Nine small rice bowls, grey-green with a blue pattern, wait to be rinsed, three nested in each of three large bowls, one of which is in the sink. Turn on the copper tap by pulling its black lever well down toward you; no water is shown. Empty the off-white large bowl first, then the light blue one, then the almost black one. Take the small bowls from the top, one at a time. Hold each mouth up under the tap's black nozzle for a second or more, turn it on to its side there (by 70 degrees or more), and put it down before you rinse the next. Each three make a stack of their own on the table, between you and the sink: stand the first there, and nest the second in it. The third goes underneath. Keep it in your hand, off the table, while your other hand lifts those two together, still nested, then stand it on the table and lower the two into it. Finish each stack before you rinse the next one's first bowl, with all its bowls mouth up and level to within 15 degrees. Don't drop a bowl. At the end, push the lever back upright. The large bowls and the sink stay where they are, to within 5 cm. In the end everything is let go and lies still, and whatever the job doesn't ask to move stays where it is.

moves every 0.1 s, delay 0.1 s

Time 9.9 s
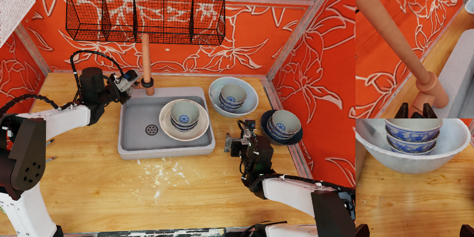C556 R571663342505545589600491499093 L468639382561521577558553439017

L499511485526500500500
L499511486524500500500
L499511488521500500500
L499508491514499500500
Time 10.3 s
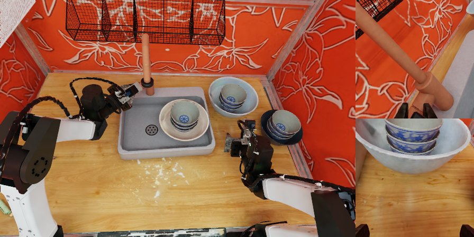C556 R571663342505545589600491499093 L469641379561504579557567453017

L499509491513499500500
L499510491513499500500
L499511490515499500500
L499511491514499500500
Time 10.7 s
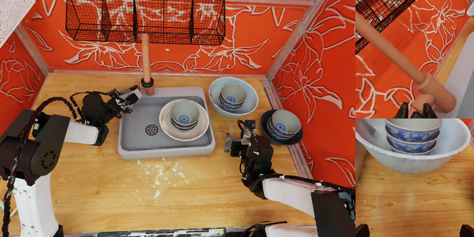C556 R571663342505545589600491499093 L469643377562495578556573461017

L499509492510499500500
L499507494506498500500
L499506495503498500500
L499506495
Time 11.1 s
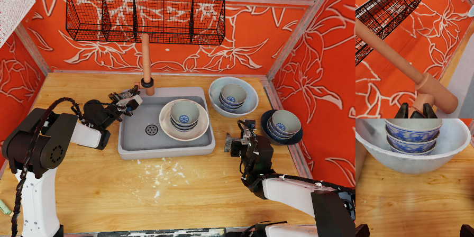C556 R571663342505545589600491499093 L469644377562489577555576466017

L499506495
L499506495
L499505496
L499504496
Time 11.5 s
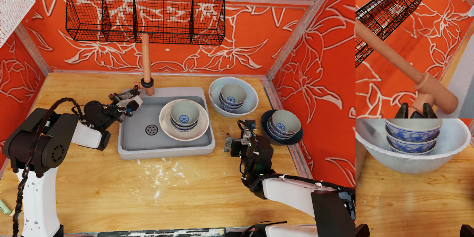C556 R571663342505545589600491499093 L469644377561488578555577469017

L499504496
L499503497
L499502497
L499502497
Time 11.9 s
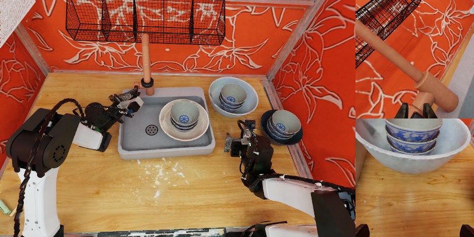C556 R571663342505545589600491499093 L469645376560488579555578470017

L499502497
L499502497
L499502497
L499502497
L499502497
L499502497
L499502497
L499502497
L499502497498502499536
L499502497498502499536
L500499499499502499522
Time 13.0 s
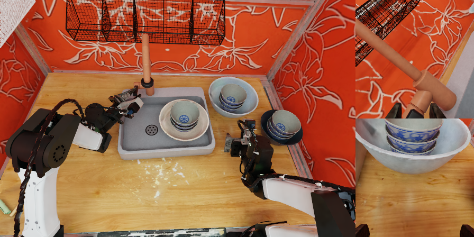C556 R571663342505545589600491499093 L469646375560489579555577469051

L500495502
L500495502
L500495502
L500495502
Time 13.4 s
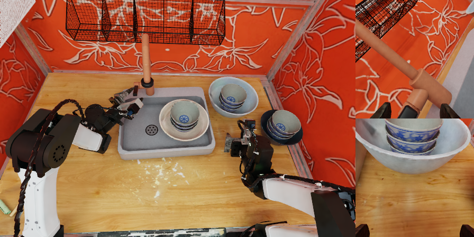C556 R571663342505545589600491499093 L469646375561489579556576467051

L500495502
L499496502
L499497502
L499498501
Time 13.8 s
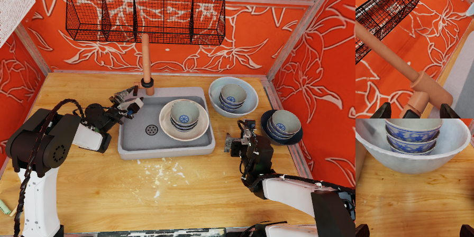C556 R571663342505545589600491499093 L469645375561488578556577468051

L499499501
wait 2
R499486497 L499492489
R499472494 L498484476
R492461497494499502500 L498479465496497499500
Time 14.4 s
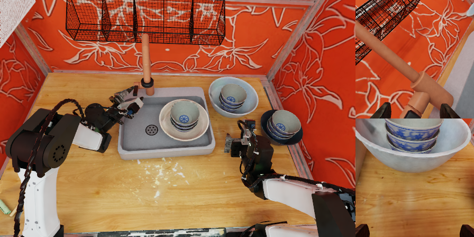C556 R571661340505546589600491499093 L469647373561490578555576466051

R483458504489499505500 L498470462495496498500
R473474508481498506500 L497474465489492497500
R468494505474498507500 L497488467482489497500
R468506503470499506500 L493506469475487497500
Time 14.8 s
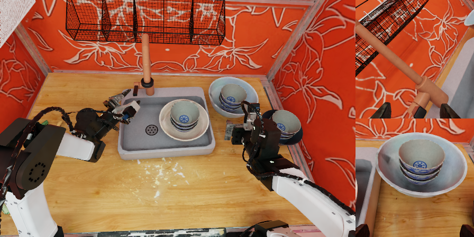C556 R563643346499550587600496503093 L468636362558493581559573465051

R468508503470500506500 L489517470472485498500
R468502503472500506460 L485527471470484498487
R468497502474500507460 L484532471469484498487
R467495501474500507460 L482536470469484498492
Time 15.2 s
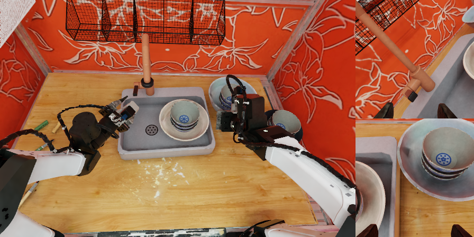C556 R552641351494569572600503505054 L466637353547510588567561457040

R465494500474499507479 L480537468469484499500
R464496499474499507488 L477537466469484499500
R463497498474498507500 L475535464469484499500
R465503496474498506500 L471534463469484499500
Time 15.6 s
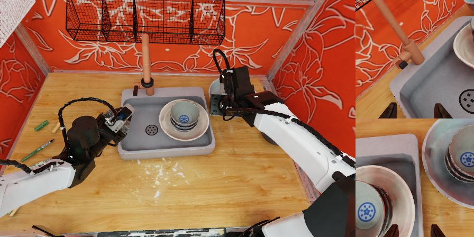C556 R540635357488581557599511506034 L461641344536530589576546454039

R466507495475498505500 L469533461468485500500
R478510489480499503500 L466531460468485500500
R489511484486500501500 L464526461468486500500
R498508482490500500500 L461517463469485500500
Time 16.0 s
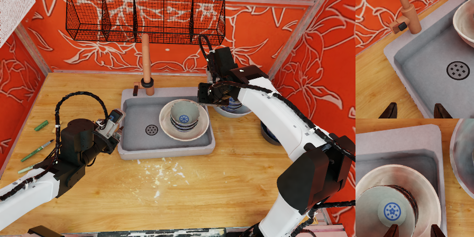C556 R532636358484589543599516505034 L453647334526552582583530454039

R499504487494500500500 L459511464470485500500
R498502491496500500500 L459511461471487500500
R498501493497500500500 L460513458470488500500
R498500494 L462513455470489499500
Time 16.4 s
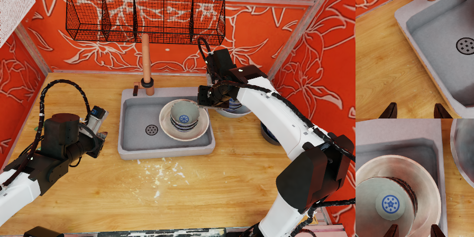C556 R532637356485590540599515504034 L440646327515569571591518464039

R498500496 L465511454471490498500
R499498499 L468509455474492498500
R499498500 L474508458477494498500
R500498501 L481507462480496498500
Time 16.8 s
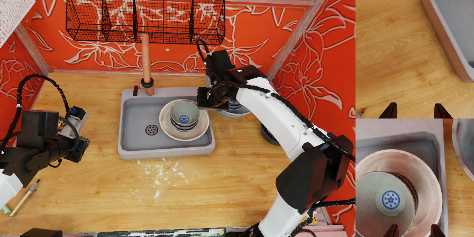C556 R532638355485591538599515504034 L428647317508583556596508474039

R500498501 L490505470485500499500
R500498501 L493504474488501499500
R500498501 L493503477489501500500
R500498501 L492503479490501500500
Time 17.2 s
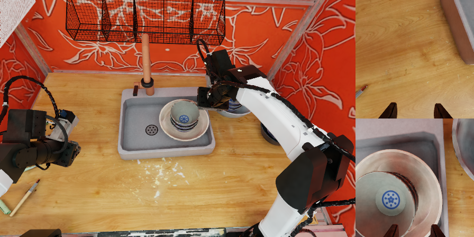C556 R532638355485591538599515504034 L424647312508588547597503477039

R500498501 L493502481491501500500
L495503482492502500500
L496503483492502500500
L496503483492502499500
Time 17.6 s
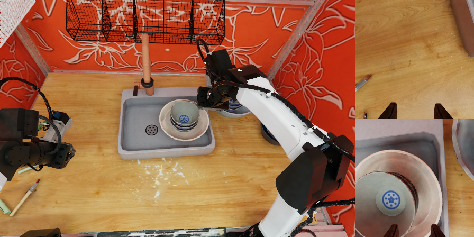C556 R532638355484591538599515504034 L421647309507590543598502479039

L496502484492501499500
L498503485493502499500
L501504487494503500500
L503504488494503500500
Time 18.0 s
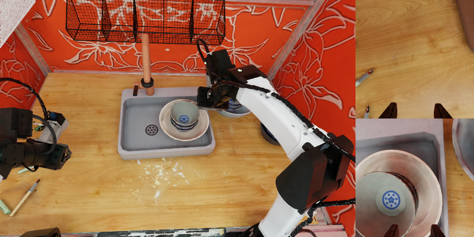C556 R532638355484591538599515504034 L420646307507591541598501481039

L503503490495503500500
L503503490495503500500
L503503491496503500500
L503502492496502500500
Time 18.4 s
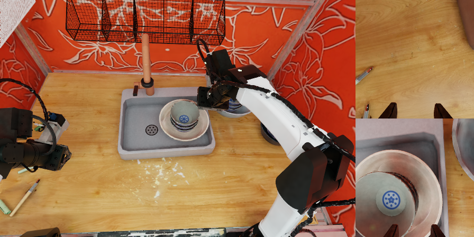C556 R532637355484591538599515504034 L420647306507592539598501480039

L503502494497502500500
L502501497
hold
hold
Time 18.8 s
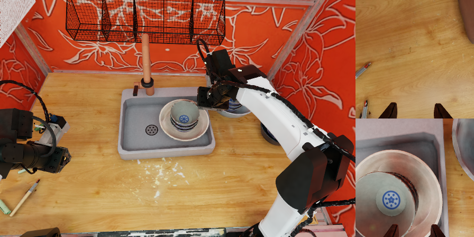C556 R532637355484591538599515504034 L420647305508593537598500479039

hold
hold
R498509504500500501500
R496518507500500502500
R495526507
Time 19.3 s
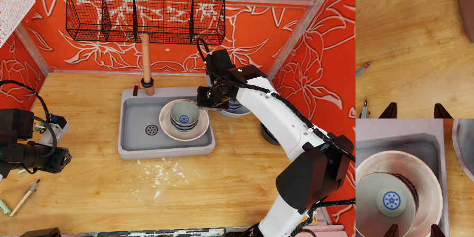C556 R531637356483590540599516504034 L420647305508593536598500478039

R496533504498500502500
R496534502497500501500
R497527502
R498525502
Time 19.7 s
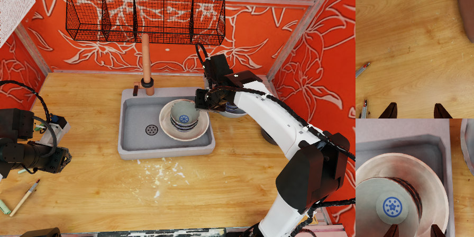C556 R530642357481589541598518505034 L420647305508593536598500478039

R498526500497500500500
R498530498496500499500
R499529497496501499500
R498528498496501499500
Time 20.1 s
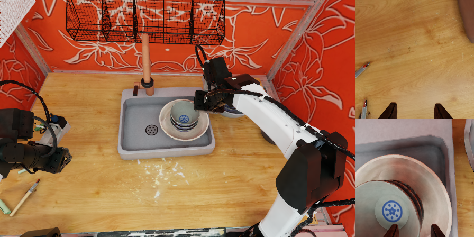C556 R529644358481589542598519505034 L420647305508593536598500478039

R498528497496501499500
R498526497496500499500
R499525497495500499500
R500522497495500499500
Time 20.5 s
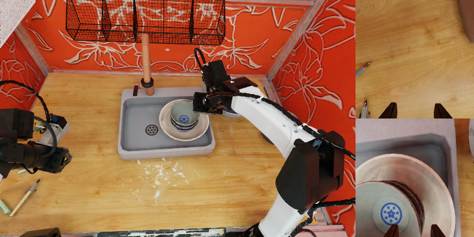C556 R529646358480589542598519505034 L420647305508593536598500478039

R500522497495500499500
R500522496495500498500
R500522496495500498500
R501520496495500498500
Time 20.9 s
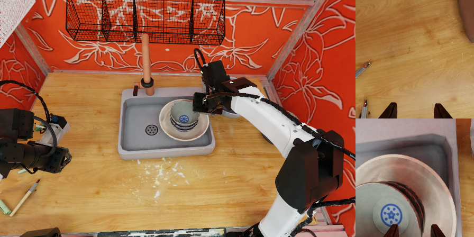C556 R529648358480589541598519505034 L420647305508593536598500478039

R500513497497500499500
R500505498
hold
R500498500
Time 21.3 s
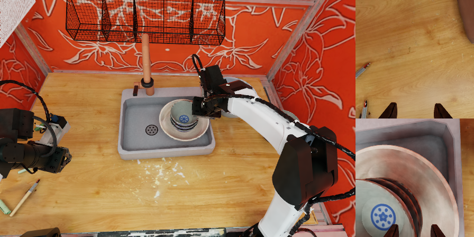C556 R529652357482591538598518504034 L420647305508593537598500478039

R500497500
R500497500
R500497500
R500497500
R500497500
R500497500
R500497500
R500497500
R500497500500500500467
R500497500500500500467
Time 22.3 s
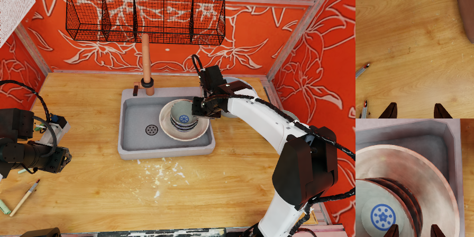C556 R529652357481591538598518504015 L420647305508593537598500478039

R500497500500500500486
R500497500500501500495
R500497500500501500495
R500497500500500500495
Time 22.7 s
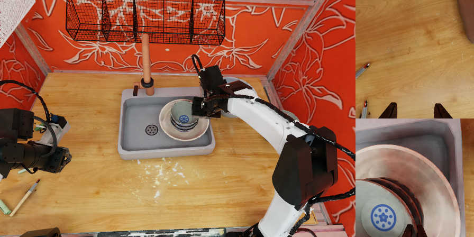C556 R529652357481591538598519504006 L420647305508593537598500478039

R500497500
R500497501
R500497501
R500497501
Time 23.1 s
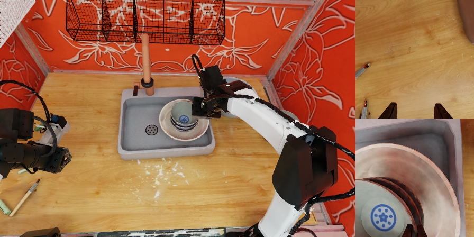C556 R529652357481591538598518504006 L420647305508593537598500478039

hold
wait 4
R500491501
R500483501
R500471501
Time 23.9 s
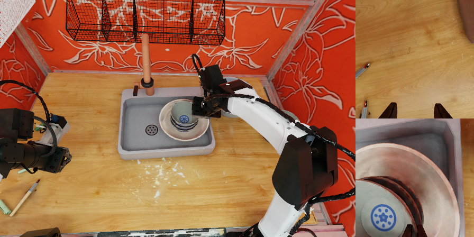C556 R529650357482591537598518504006 L420647305508593537598500478039

R500464501
R499461499501498500495
R497462498500495501495
R487473496499492501495
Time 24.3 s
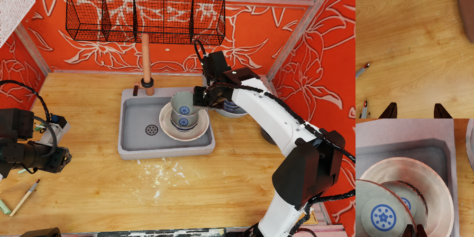C556 R528636359480589541598520506006 L420647305508593537598500478039

R476483495498490502495
R465500495497489502495
R457513496496488502495
R455520498495488502495
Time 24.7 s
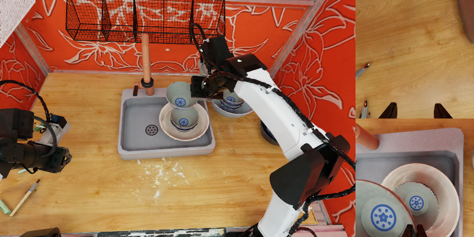C556 R520628357473587541596522516006 L420647305508593537598500478039

R456518501497489502495
R469513503498492502495
R472510503499493502495
R474509504500493503495
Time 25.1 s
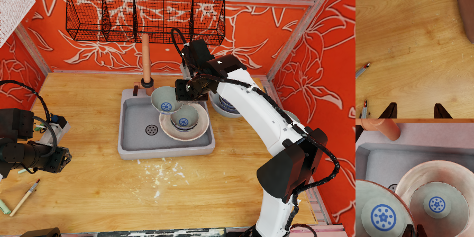C556 R509630356469588537594523524006 L420647305508593537598500478039

R472510504500493503495
R476512503499494502495
R480515505499495502495
R485517506500497502495
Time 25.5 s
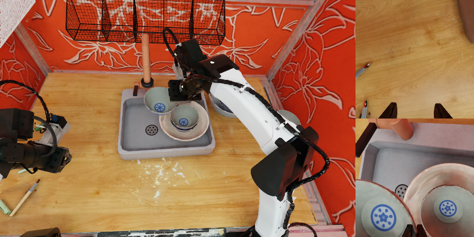C556 R503631356466587535593524528006 L420647305508593537598500478039

R488518505500497502495
R488520506500497502495
R488522504499497501495
R487522504499497502495
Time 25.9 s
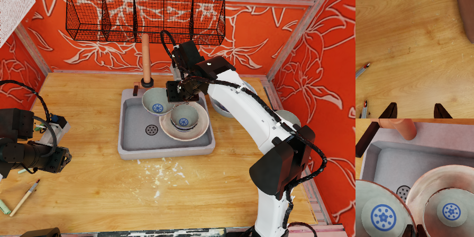C556 R502633356465587535592525529006 L420647305508593537598500478039

R487523504500497502495
R488523504499497501495
R490519504
R491513504
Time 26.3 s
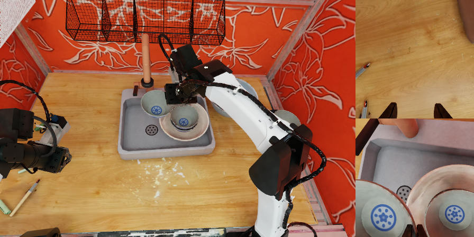C556 R501635356465587535592525530006 L420647305508593537598500478039

R492513505
R492513504
R493513503
R495511501
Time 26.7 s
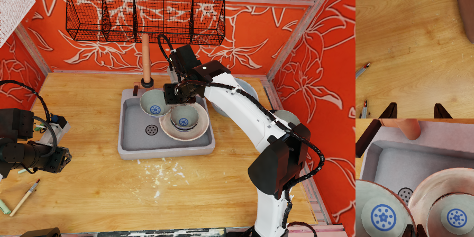C556 R500637357464586535591526532006 L420647305508593537598500478039

R497507500
hold
hold
hold
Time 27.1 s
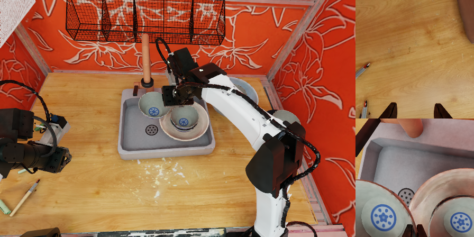C556 R499639357463587534591526532006 L420647305508593537598500478039

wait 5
R502499499
hold
hold
R501498500
R501497500
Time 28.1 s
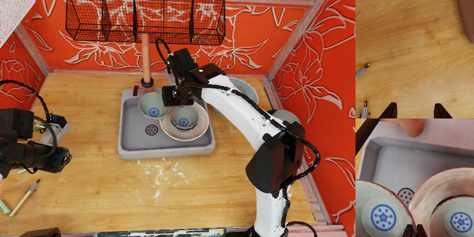C556 R499639357463587534591526532006 L420647305508593537598500478039

R501497500
R501497500
R501497500
R501497500
R501494499508500500495
R501491498516501499495
R500486498523501498495
R496473503530501500495
R494464511535501502495
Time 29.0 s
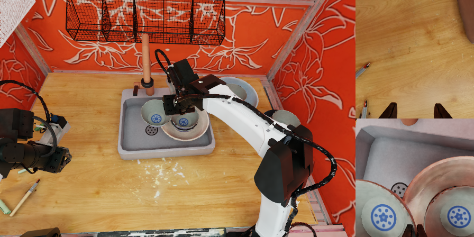C556 R500643352466585540591519536006 L420647305508593537598500478039

R496464514536502502495
R497466516536503501495
R497467515536504501495
R497466514536504502495
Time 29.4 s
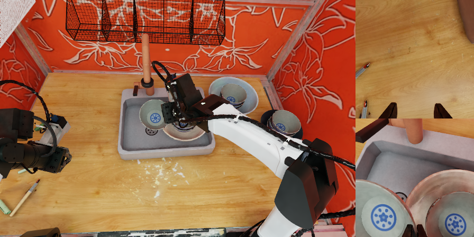C556 R500641351466572560591508542006 L420647305508593537598500478039

R498463513537504502495
R498459513538504503495
R498457512538504504495
R498455511538505505495
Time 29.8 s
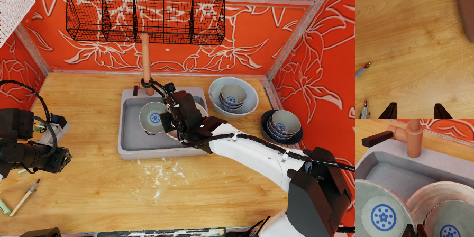C556 R499641350466556576589494544006 L420647305508593537598500478039

R499455509538505505495
R500453508539505506495
R501453506539505506495
R502452505539505507495
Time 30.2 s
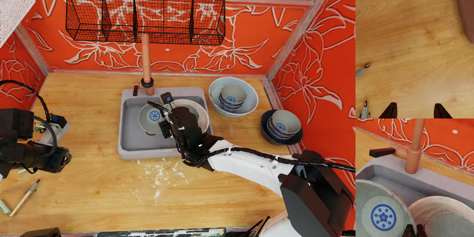C556 R498639350465534587588481543006 L420647305508593537598500478039

R502456504538505507495
R502463502537505507495
R503469499535505506495
R504469497535505506495
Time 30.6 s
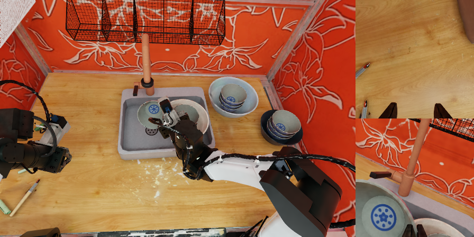C556 R497635350464507593588469536006 L420647305508593537598500478039

R505465495536504507495
R507465495529504508495
R508467494521503509495
R509469494514503509495
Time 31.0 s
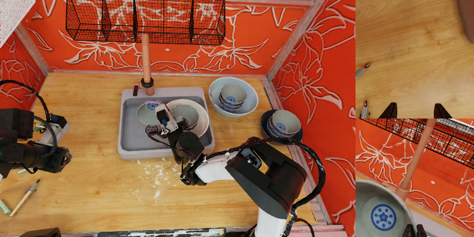C556 R497632350465486593588461528006 L420647305508593537598500478039

R508476495510502509495
R502490486499504509495
R497499476490505510495
R492505468482506511495
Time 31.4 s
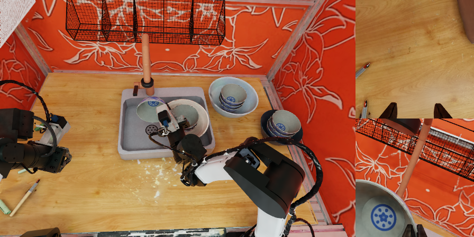C556 R496631347467485593590464526006 L420647305508593537598500478039

R493505467479508511495
R497508471476510511495
R500517474474512510495
R499522474473513508495
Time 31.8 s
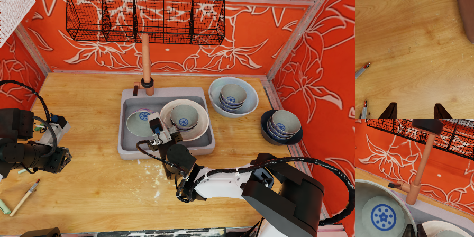C556 R491633335469503595592475531006 L420647305508593537598500478039

R497520474473513508495
R497518472473513508496
R499517472474513508496
R501517471474513508496
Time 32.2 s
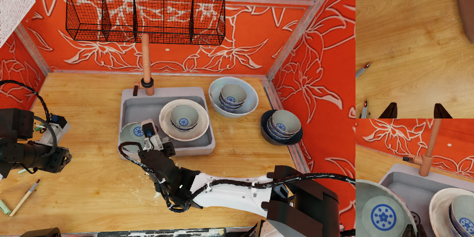C556 R486639325473528592594488531006 L420647305508593537598500478039

R503519469474514507496
R503519469474514506496
R501521469474513505496
R500529469473512503496
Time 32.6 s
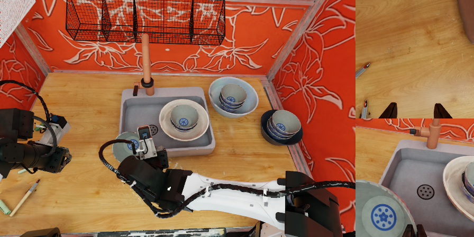C556 R482641316477549584597502525006 L420647305508593537598500478039

R499536469472511501496
R499540469472510500496
R497537469472510501496
R496535470473510502496
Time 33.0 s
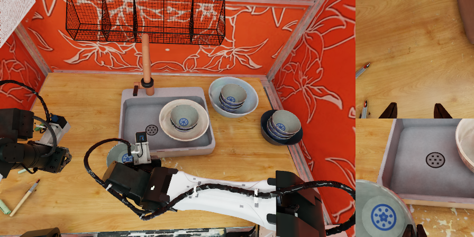C556 R479651307481569569598510517006 L420647305508593537598500478039

R494534471474510502496
R498525479481508501496
R500524482483507500496
R500523485484506500496
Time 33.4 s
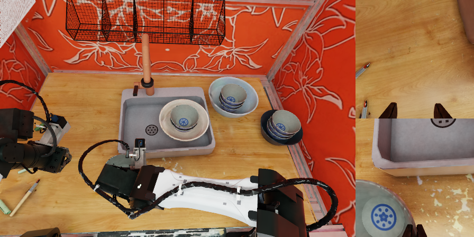C556 R477659300482583553598517508006 L420647305508593537598500478039

R498522487485506500496
R500517492489505499496
R503516496492505498496
R504514498495504498496
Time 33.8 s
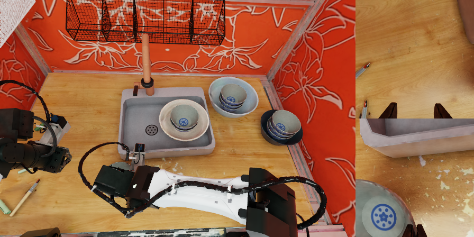C556 R475664295481588542598519504006 L420647305508593537598500478039

R504514500496504497496
R504515501497504497496
R505513503498504497496
R505512504499504497496
